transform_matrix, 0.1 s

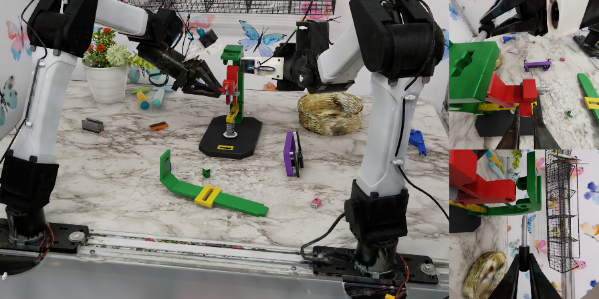R 436 -110 208, 87 44 -22, 25 -3 97, 15. L 397 20 151, -5 -87 -50, -100 9 -4, 16. Camera -722 -154 617, 87 12 -48, 14 -99 0
right matrix: -0.417 0.255 0.872 0.436 0.899 -0.025 0.438 -0.110 0.134 0.967 -0.219 0.208; gripper: 0.015
left matrix: -0.082 -0.995 -0.054 0.397 -0.491 0.088 -0.867 0.020 0.867 -0.044 -0.496 0.151; gripper: 0.016

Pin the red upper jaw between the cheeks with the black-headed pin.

right matrix: -0.417 0.254 0.872 0.436 0.899 -0.026 0.438 -0.110 0.134 0.967 -0.218 0.208; gripper: 0.000
left matrix: -0.077 -0.996 -0.045 0.400 -0.490 0.077 -0.868 0.022 0.868 -0.045 -0.494 0.154; gripper: 0.000
